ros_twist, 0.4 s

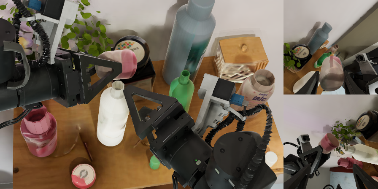R 288 64 234, 55 83 -10, 22 -26 -94, 82. L 328 130 247, 69 -68 -25, -42 -66 62, 47. Camera -9 13 759, 51 9 -85, 29 -95 8

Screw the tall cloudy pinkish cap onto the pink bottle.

right_twist: {linear: {x: -0.143, y: 0.102, z: -0.109}, angular: {x: -0.85, y: -0.88, z: -0.65}}
right_gripper: {position: 0.083}
left_twist: {linear: {x: -0.071, y: 0.080, z: -0.023}, angular: {x: -0.04, y: 1.08, z: 1.09}}
left_gripper: {position: 0.031}
